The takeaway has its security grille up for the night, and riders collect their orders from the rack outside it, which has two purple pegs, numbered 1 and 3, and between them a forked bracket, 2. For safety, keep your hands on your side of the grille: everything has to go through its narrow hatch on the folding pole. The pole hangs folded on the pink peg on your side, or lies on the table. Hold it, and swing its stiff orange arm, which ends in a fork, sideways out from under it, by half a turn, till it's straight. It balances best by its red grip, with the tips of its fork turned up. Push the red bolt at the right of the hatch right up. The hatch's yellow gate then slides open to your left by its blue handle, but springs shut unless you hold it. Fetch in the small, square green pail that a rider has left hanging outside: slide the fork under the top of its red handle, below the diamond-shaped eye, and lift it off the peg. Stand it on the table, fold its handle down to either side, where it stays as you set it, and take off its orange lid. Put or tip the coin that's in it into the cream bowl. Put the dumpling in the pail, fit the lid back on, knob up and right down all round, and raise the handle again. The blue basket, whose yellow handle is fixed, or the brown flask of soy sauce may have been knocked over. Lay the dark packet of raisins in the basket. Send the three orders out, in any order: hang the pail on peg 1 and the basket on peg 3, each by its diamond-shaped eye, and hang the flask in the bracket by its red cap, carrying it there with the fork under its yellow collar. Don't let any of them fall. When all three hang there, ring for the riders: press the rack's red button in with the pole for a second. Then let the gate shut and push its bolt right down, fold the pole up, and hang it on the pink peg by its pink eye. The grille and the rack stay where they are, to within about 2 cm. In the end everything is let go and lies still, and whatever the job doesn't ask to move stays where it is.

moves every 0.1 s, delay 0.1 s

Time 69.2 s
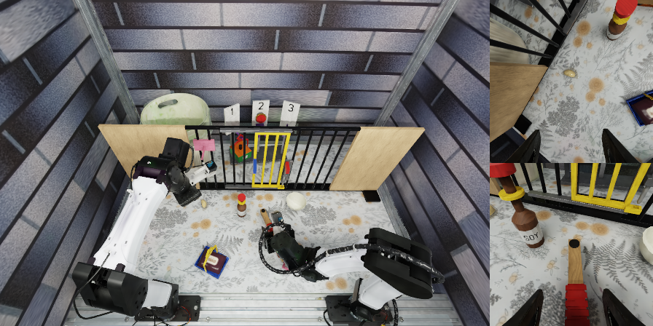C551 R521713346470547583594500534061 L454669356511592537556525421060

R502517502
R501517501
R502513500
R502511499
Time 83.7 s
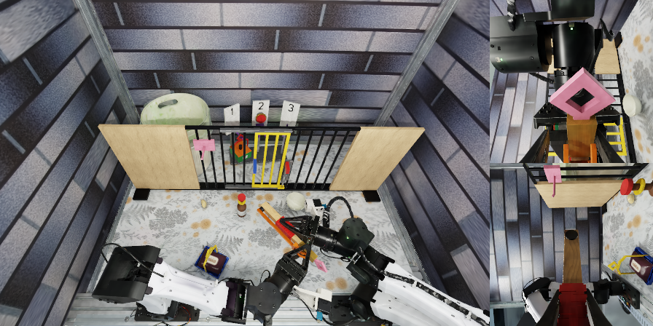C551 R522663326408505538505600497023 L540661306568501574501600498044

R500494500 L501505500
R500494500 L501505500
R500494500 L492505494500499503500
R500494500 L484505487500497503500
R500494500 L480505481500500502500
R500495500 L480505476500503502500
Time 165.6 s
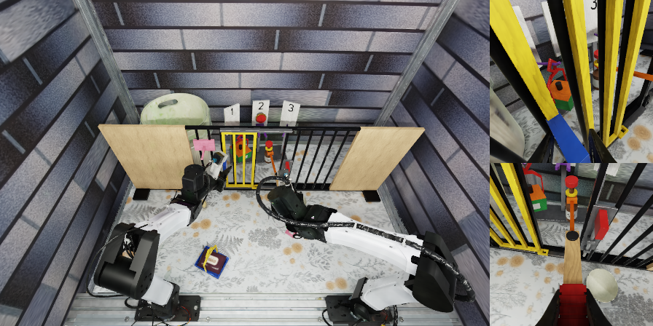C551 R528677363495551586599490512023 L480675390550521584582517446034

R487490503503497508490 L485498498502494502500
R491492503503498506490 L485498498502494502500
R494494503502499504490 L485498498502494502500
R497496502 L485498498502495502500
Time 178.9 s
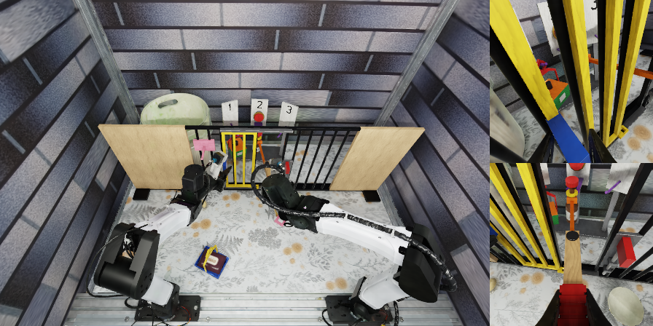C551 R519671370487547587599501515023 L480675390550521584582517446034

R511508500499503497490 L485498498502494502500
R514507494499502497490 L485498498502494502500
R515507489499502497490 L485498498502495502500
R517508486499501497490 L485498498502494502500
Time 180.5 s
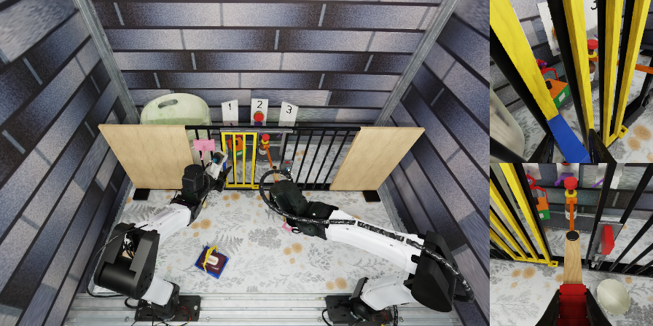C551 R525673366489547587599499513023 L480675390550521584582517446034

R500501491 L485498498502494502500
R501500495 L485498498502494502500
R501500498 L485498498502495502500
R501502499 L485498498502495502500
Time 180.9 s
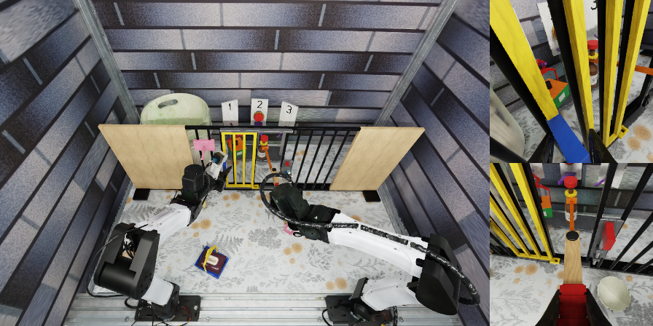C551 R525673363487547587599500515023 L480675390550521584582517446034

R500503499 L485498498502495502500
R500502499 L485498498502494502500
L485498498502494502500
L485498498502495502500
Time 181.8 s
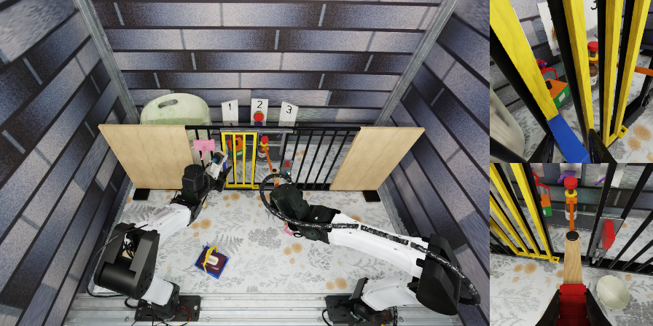C551 R525673363488547587599499515023 L480675390550521584582517446034

L485498498502494502500
L485498498502494502500
L485498498502494502500
L485498498502494502500
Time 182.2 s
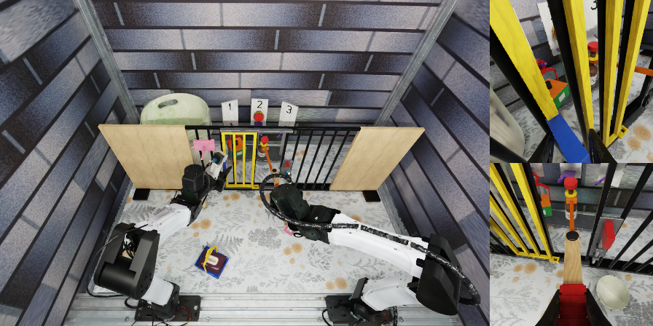C551 R525673363488547587599499515023 L480675390550521584582517446034

L485498498502494502500
L485498498502494502500
L485498498502494502500
L485498498502494502500
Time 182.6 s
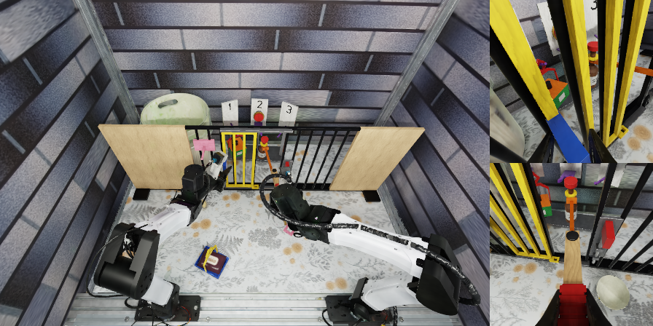C551 R525673363488547587599499515023 L480675390550521584582517446034

L485498498502495502500
L485498498502494502500
L485498498502494502500
L485498498502494502500
L485498498502494502500
L485498498502495502500
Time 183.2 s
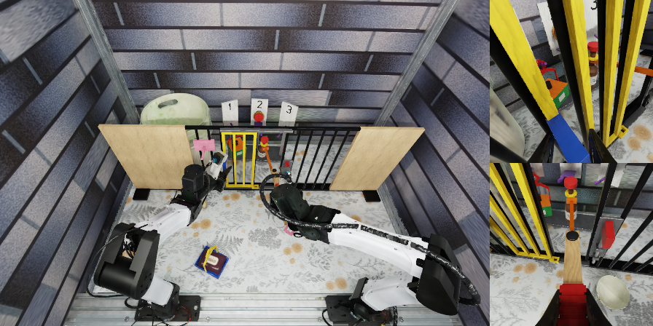C551 R525673363488547587599499515023 L480675390550521584582517446034

L485498498502495502500
L485498498502494502500
L485498498502494502500
L485498498502494502500
L485498498502495502500
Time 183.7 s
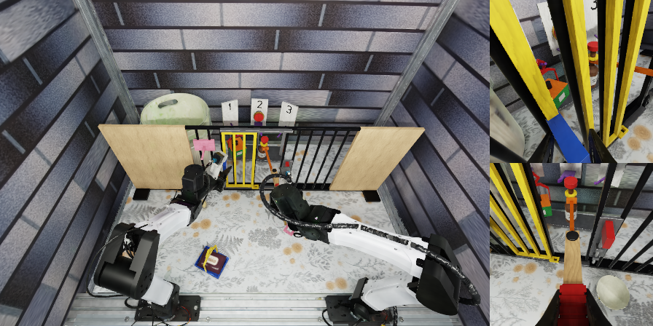C551 R525673363488547587599499515023 L480675390550521584582517446034

L485498498502494502500
L485498498502494502500
R493499504 L485498498502494502500
R487499508 L485498498502494502500
R487499508 L485498498502495502500
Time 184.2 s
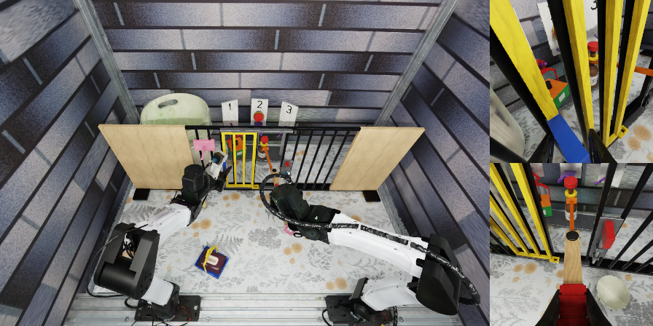C551 R525673363488548587599499515023 L480675390550521584582517446034

R487499508 L485498498502495502500
R488498507 L485498498502494502500
R487497508 L485498498502494502500
R489497507 L485498498502495502500
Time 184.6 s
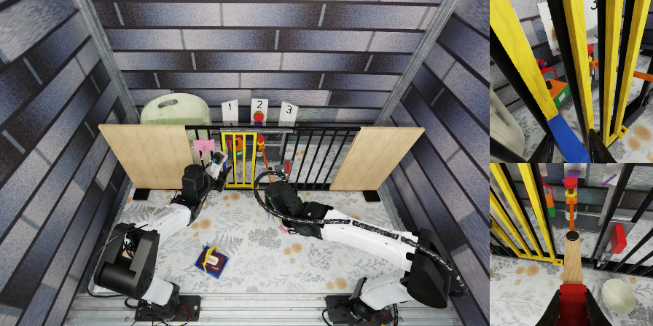C551 R521674366488548587599498515023 L480675390550521584582517446034

R492498507 L485498498502495502500
R494498509 L485498498502494502500
R495498511 L485498498502494502500
R496498512500502501490 L485498498502495502500
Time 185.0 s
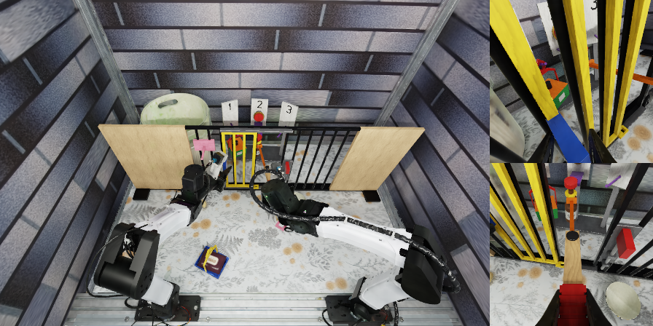C551 R519674367488548587599498515023 L480675390550521584582517446034

R496498509 L485498498502495502500
R498497508 L485498498502494502500
R501499506 L485498498502494502500
R502500505 L485498498502495502500
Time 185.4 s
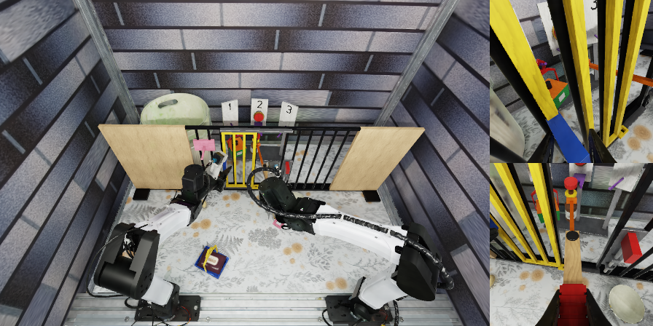C551 R517673368488548587599498515023 L480675390550521584582517446034

R501500505 L485498498502494502500
R501500505 L485498498502494502500
R501500504 L485498498502494502500
R501501502 L485498498502494502500
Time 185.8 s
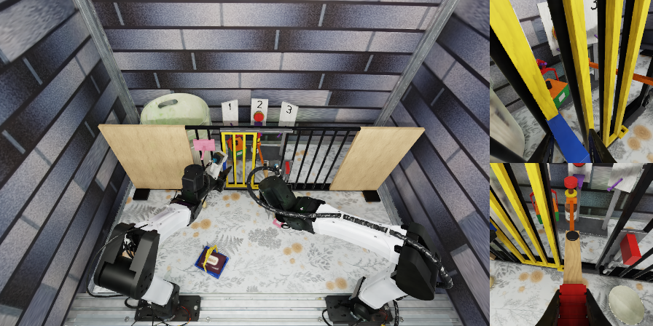C551 R517673369488548587599498514023 L480675390550521584582517446034

L485498498502494502500
L485498498502495502500
L485498498502494502500
L485498498502494502500
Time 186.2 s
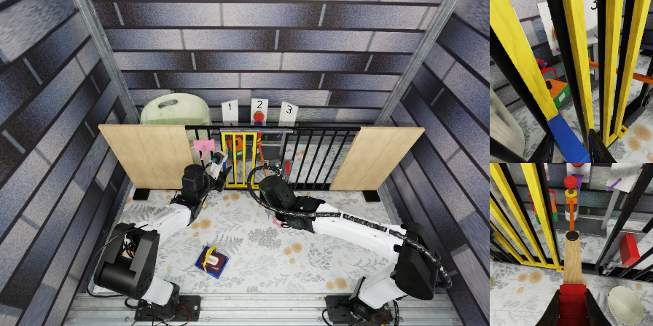C551 R518673370489548587599498514023 L480675390550521584582517446034

L485498498502494502500
L485498498502494502500
L485498498502494502500
L485498498502494502500
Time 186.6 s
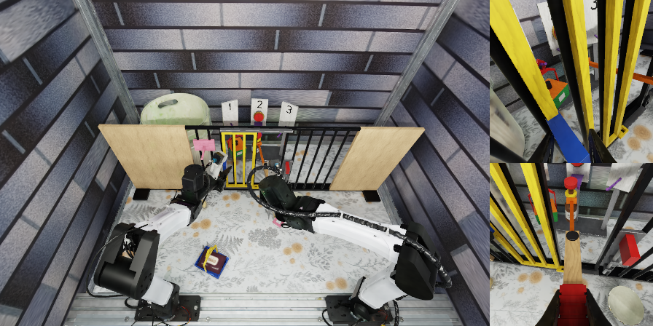C551 R518673370489548587599499514023 L480675390550521584582517446034

L485498498502494502500
L485498498502494502500
L485498498502495502500
L485498498502495502500
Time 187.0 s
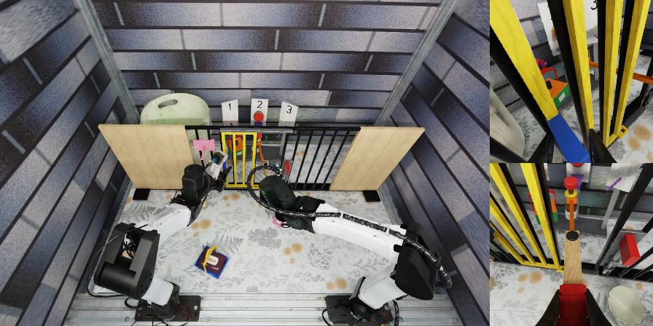C551 R518673370489548587599499514023 L480675390550521584582517446034

L485498498502494502500
R500501500 L485498498502494502500
R501501501 L485498498502495502500
L485498498502494502500
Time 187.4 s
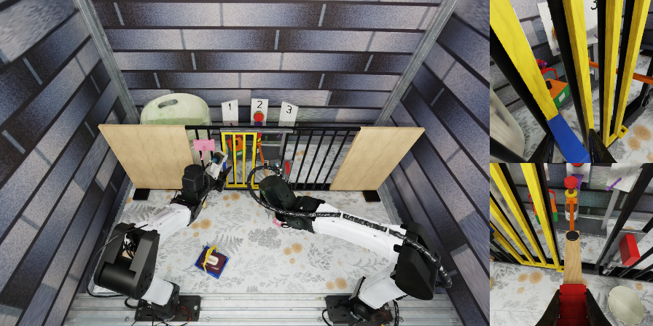C551 R518673370489548587599499514023 L480675390550521584582517446034

L485498498502494502500
R499501503 L485498498502494502500
R498501506500501499490 L485498498502494502500
R498500506 L485498498502494502500
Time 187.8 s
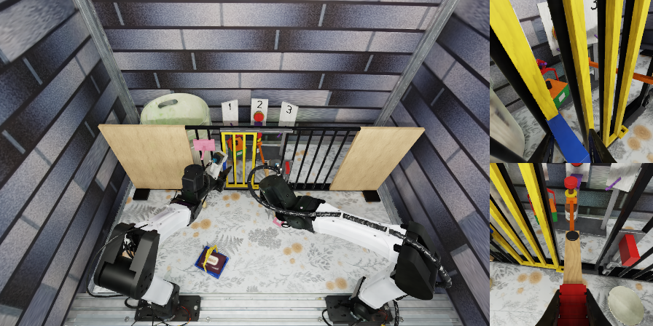C551 R518673370489548587599499513023 L480675390550521584582517446034

R498498508 L485498498502495502500
R499496508 L485498498502494502500
R499495507 L485498498502494502500
R498496508501501500490 L485498498502494502500
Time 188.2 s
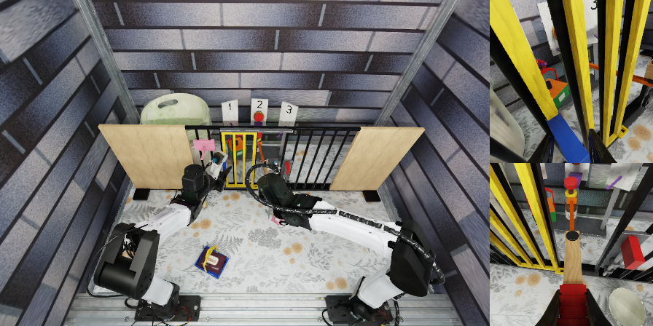C551 R518674372490549587599498512023 L480675390550521584582517446034

R497497508 L485498498502494502500
R497497507 L485498498502494502500
R499497505 L485498498502494502500
R499496503 L485498498502495502500
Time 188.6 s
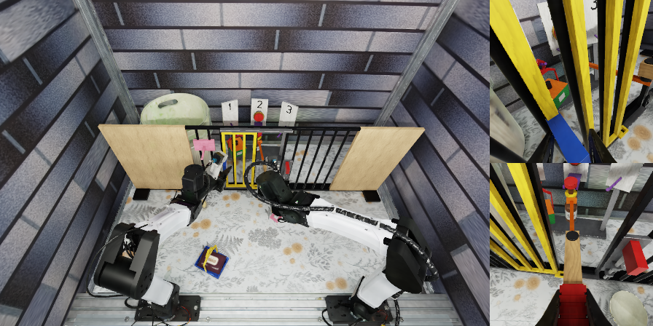C551 R517674374491549587599498511023 L480675390550521584582517446034

R498496502 L485498498502494502500
R498496502 L485498498502494502500
R498496502 L485498498502494502500
R499496501 L485498498502494502500
R499497501 L485498498502494502500
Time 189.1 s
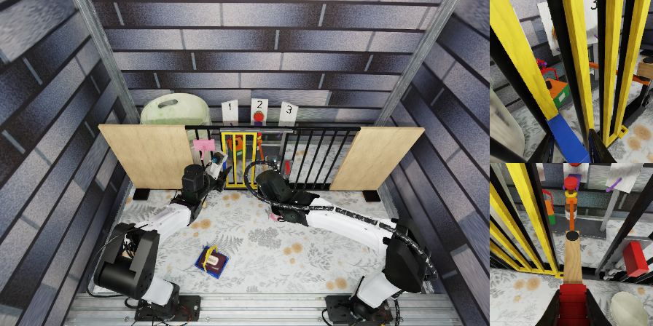C551 R517674375491548587599498511023 L480675390550521584582517446034

L485498498502495502500
L485498498502494502500
L485498498502494502500
L485498498502495502500
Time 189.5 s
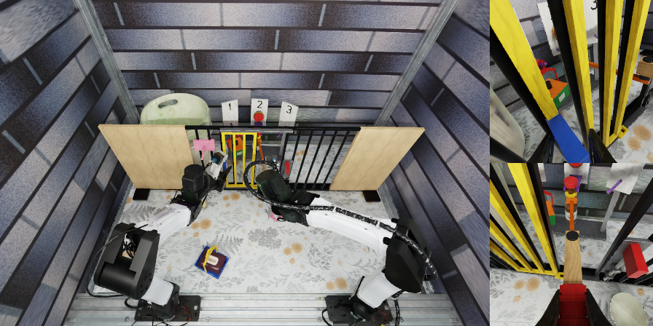C551 R517674375491548587599498512023 L480675390550521584582517446034

L485498498502494502500
L485498498502494502500
L485498498502495502500
L485498498502494502500
L485498498502494502500
L485498498502495502500
L485498498502495502500
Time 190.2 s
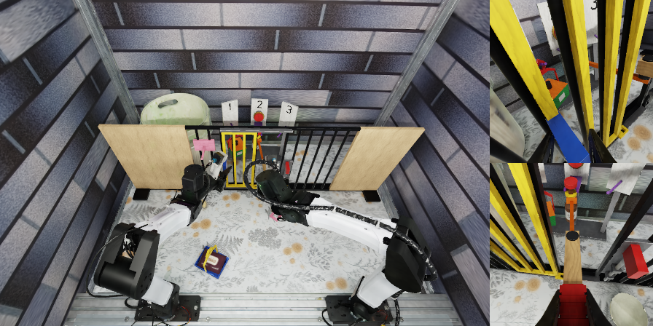C551 R517673375491548587599498512023 L480675390550521584582517446034

L485498498502494502500
L485498498502494502500
L485498498502494502500
L485498498502495502500
L485498498502494502500
L485498498502494502500
L485498498502494502500
L485498498502495502500
L485498498502494502500
L485498498502494502500
L485498498502494502500
L485498498502494502500
L485498498502494502500
L485497498502494502500
L485498498502494502500
L485498498502495502500
L485498498502495502500
R500500502500501500490 L485498498502494502500
R500500504 L485498498502494502500
R500501505 L485498498502494502500
R500502506500502500490 L485498498502495502500
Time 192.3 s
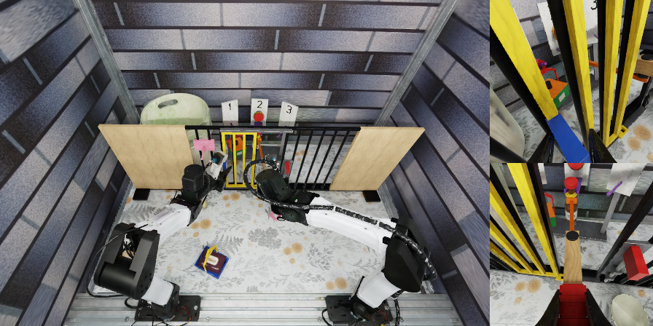C551 R516673376491548587599498511023 L480675390550521584582517446034

R500503506 L485498498502495502500
R499502506 L485498498502494502500
R500502504 L485498498502494502500
R500501503 L485498498502495502500
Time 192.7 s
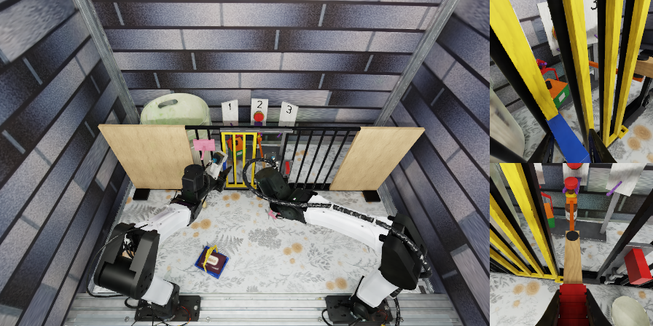C551 R516674377492548587599498510023 L480675390550521584582517446034

L485497498502495502500
L485498498502494502500
L485498498502494502500
L485498498502494502500
L485498498502494502500
L485498498502494502500
L485498498502494502500
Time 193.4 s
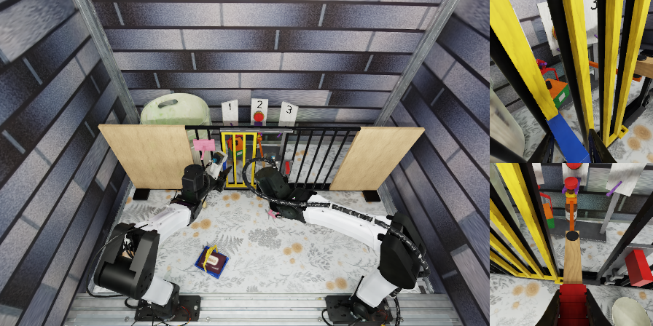C551 R516674378492548588599498510023 L480675390550521584582517446034

L485498498502494502500
L485498498502494502500
L485498498502494502500
L485498498502494502500
R500500502 L485498498502494502500
R500500504500501500490 L485498498502495502500
R499500506 L485498498502494502500
R499500506 L485497498502494502500
R499501506500501500490 L485498498502494502500
R499501505 L485498498502495502500
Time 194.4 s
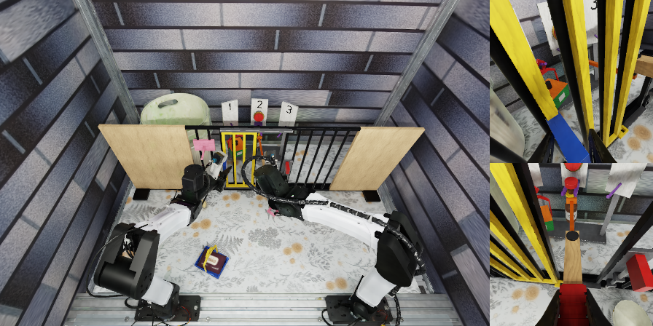C551 R516674380493548588600498509023 L480675390550521584582517446034

R499501503 L485498498502494502500
R500500502 L485498498502494502500
L485498498502494502500
L485498498502494502500
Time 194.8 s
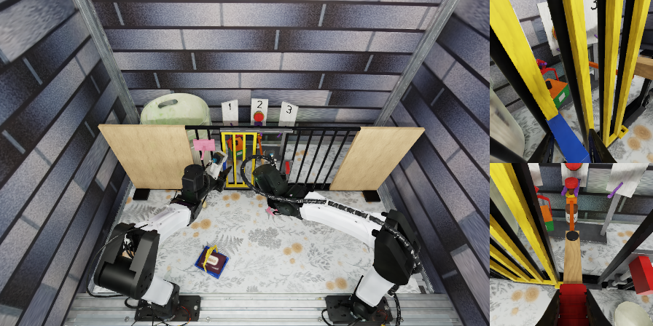C551 R515674380493548588600498509023 L480675390550521584582517446034

L485498498502494502500
L485498498502494502500
L485498498502494502500
L485498498502494502500
L485498498502494502500
L485498498502494502500
L485498498502495502500
R501500500 L485498498502495502500
R501501500500501500490 L485498498502495502500
R501504499499501499490 L485498498502494502500
R501507500 L485498498502494502500
R501510500498501498490 L485498498502494502500
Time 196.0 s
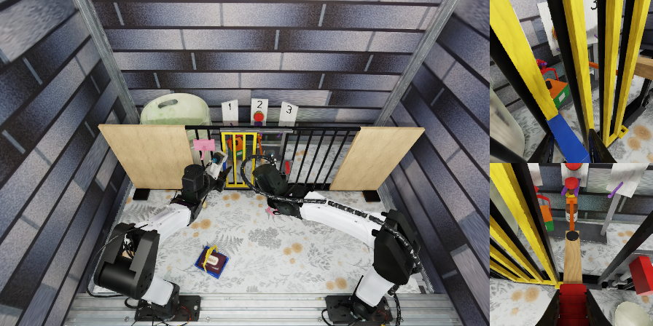C551 R515674381493548588600498509023 L480675390550521584582517446034

R501513499498501497490 L485498498502494502500
R501512499498501497490 L485498498502494502500
R501511498498500498490 L485498498502494502500
R501508498 L485498498502494502500
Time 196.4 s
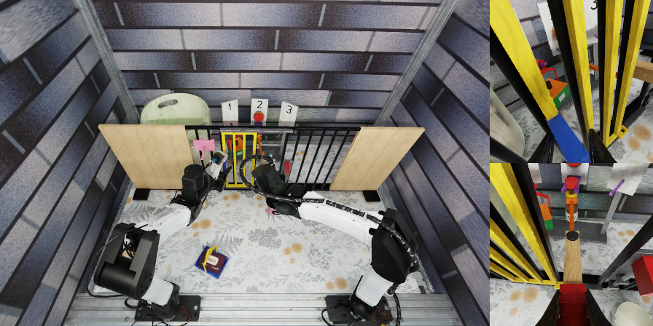C551 R515676381494549587600497508023 L480675390550521584582517446034

R502507497 L485498498502494502500
R502507497 L485498498502494502500
R502507497 L485498498502494502500
R501507497 L485498498502494502500
R502507498 L485498498502494502500
R502507498 L485498498502495502500
R502507498 L485498498502494502500
R502507498 L485498498502494502500
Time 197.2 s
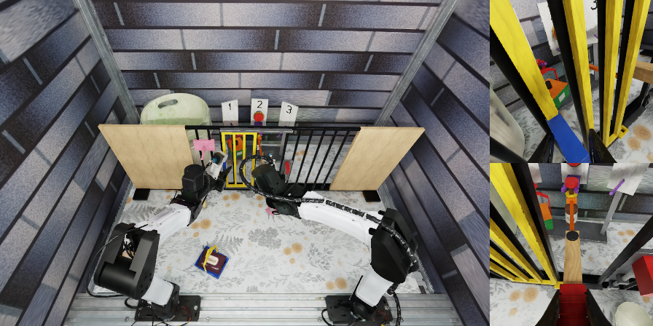C551 R515676381494549587600497508023 L480675390550521584582517446034

R501507498 L485498498502494502500
R501506498 L485498498502494502500
R501504498 L485498498502494502500
R500503499 L485498498502495502500
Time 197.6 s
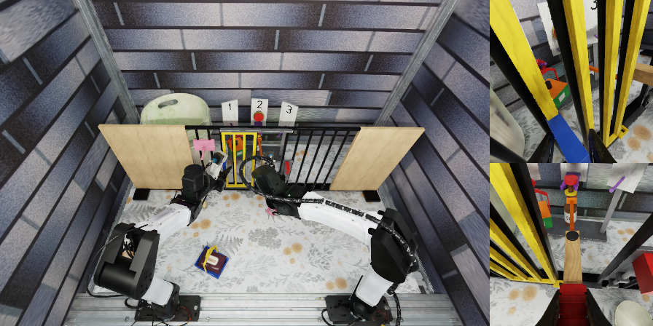C551 R516677381494549587600497508023 L480675390550521584582517446034

R500502499 L485498498502494502500
L485498498502494502500
L485498498502494502500
R499502499 L485498498502495502500
R499503499 L485498498502494502500
R499503499 L485498498502494502500
R499503500 L485498498502494502500
R500503498 L485498498502494502500
R500503497 L485498498502494502500
R502502494499500499490 L485498498502494502500
R503501492 L485498498502494502500
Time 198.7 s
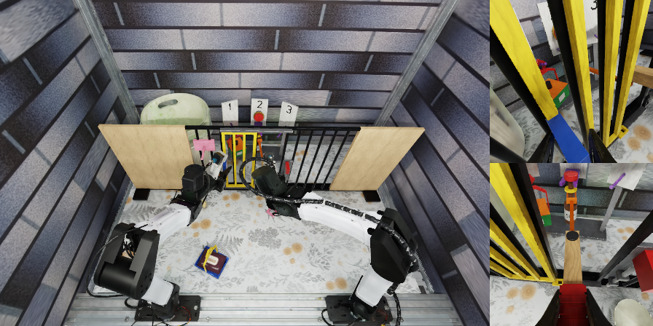C551 R516678381495550587600497508023 L480675390550521584582517446034

R504500489499499499490 L485498498502494502500
R505500485499498498490 L485498498502494502500
R508499482499498498490 L485498498502494502500
R509498479499497498490 L485498498502495502500
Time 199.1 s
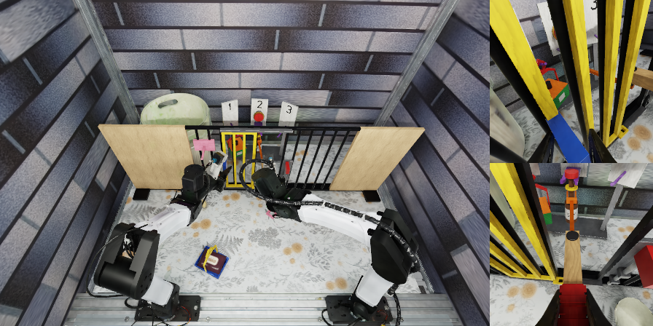C551 R516679379494549587600497508023 L480675390550521584582517446034

R510498475498496498490 L485498498502494502500
R510498472498496499490 L485498498502494502500
R509496470498496503490 L485498498502495502500
R507490470499497508490 L485498498502494502500
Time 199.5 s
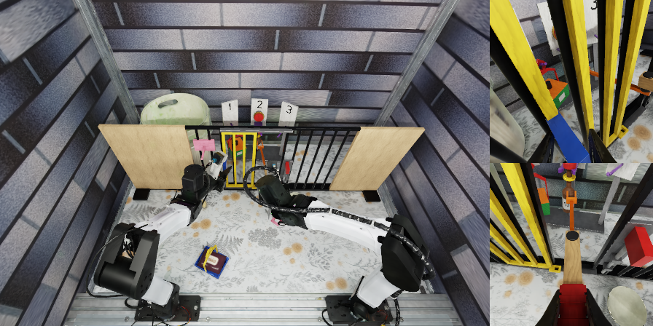C551 R520681372493551585599495511023 L480675390550521584582517446034

R503485476500499515490 L485498498502494502500
R499484481499501520490 L485498498502494502500
R496485487499503525490 L485498498502494502500
R494485489499504528490 L485498498502494502500
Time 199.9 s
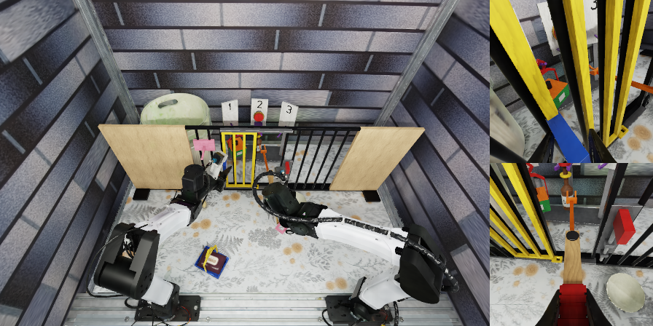C551 R522679366490551585599505509023 L480675390550521584582517446034

R492484491500504530490 L485498498502495502500
R491481492501504532490 L485498498502495502500
R490479493502504533490 L485498498502494502500
R489478494502504534490 L485498498502494502500
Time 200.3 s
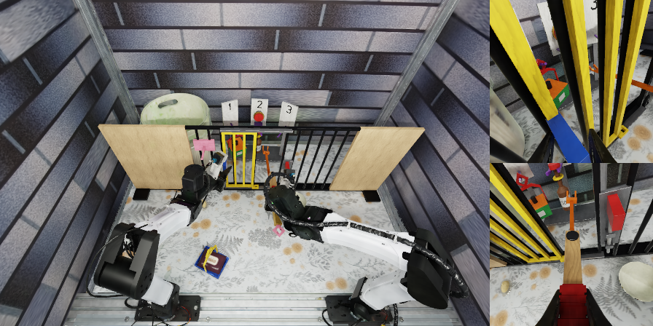C551 R522679365485549586596528501023 L480675390550521584582517446034

R489477495503504534490 L485498498502494502500
R489476495503504534490 L485498498502494502500
R489476496504503534490 L485498498502494502500
R489475497505503535490 L485498498502495502500
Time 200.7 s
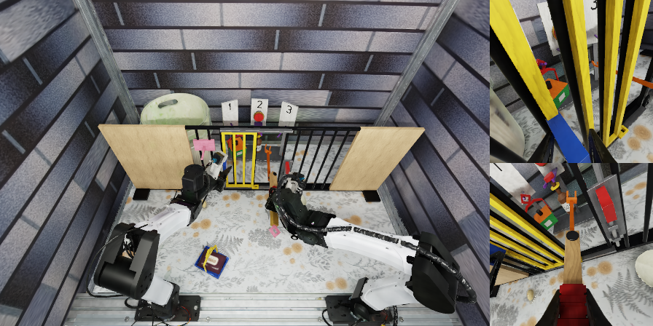C551 R522678364479544587586551494023 L480675390550521584582517446034

R489475498506503535490 L485498498502494502500
R489474499506503535490 L485498498502494502500
R489472500507503535490 L485498498502494502500
R489470501507503535490 L485498498502494502500
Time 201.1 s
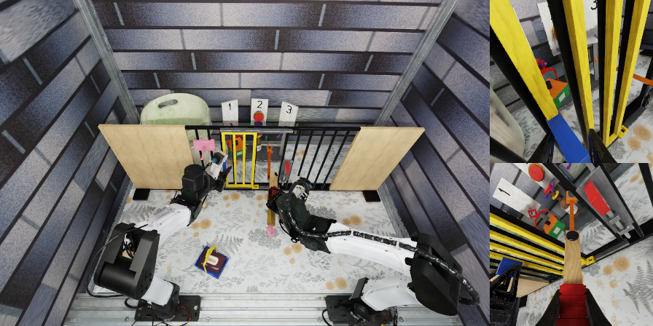C551 R521678364475536590569572490023 L480675390550521584582517446034

R489471502508503535490 L485498498502494502500
R490473502508503534490 L485498498502494502500
R490477504508503533490 L485498498502494502500
R490480505508503531490 L485498498502494502500
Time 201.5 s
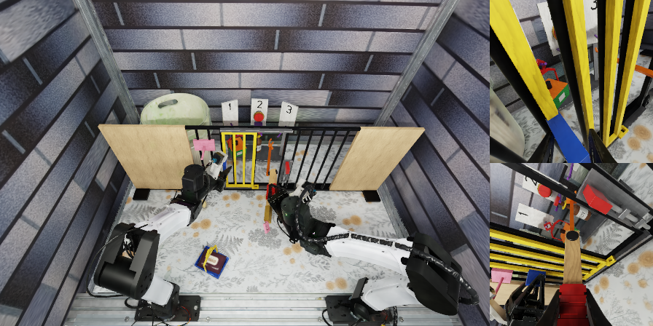C551 R520674365472523593543590491023 L480675390550521584582517446034

R491483508508503529490 L485498498502494502500
R493483511508503528490 L485498498502494502500
R494486514507504526490 L485498498502494502500
R495488516507505523490 L485498498502494502500
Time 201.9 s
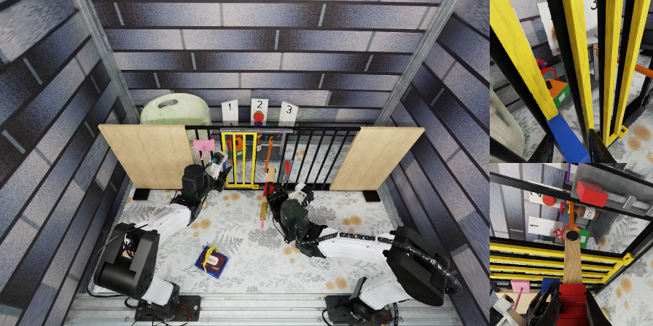C551 R518675368472515595525597492023 L480675390550521584582517446034

R495489519506505519490 L485498498502494502500
R493487520506505516490 L485498498502494502500
R491481519506503514490 L485498498502494502500
R491474518507502512490 L485498498502494502500
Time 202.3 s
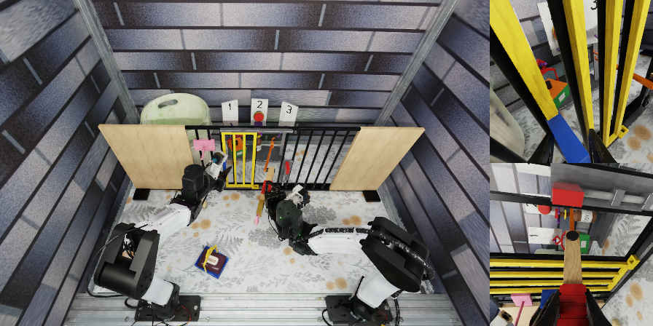C551 R518679372477511597513599491023 L480675390550521584582517446034

R494473516507501510490 L485498498502494502500
R496476514506500508490 L485498498502494502500
R497480513505500507490 L485498498502494502500
R496482511504499506490 L485498498502494502500
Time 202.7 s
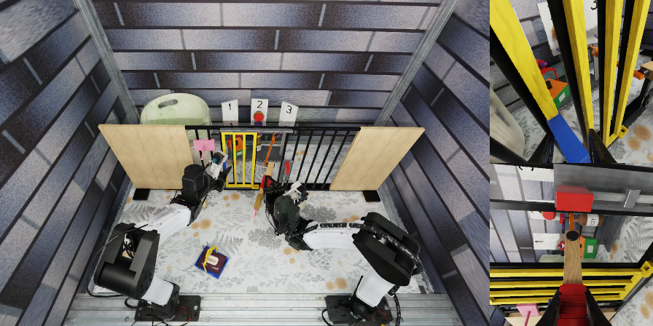C551 R517677377480508598508599494023 L480675390550521584582517446034

R494482511504498506490 L485498498502494502500
R494482511504498505490 L485498498502495502500
R493482508504497505490 L485498498502494502500
R492483505504496504490 L485498498502494502500
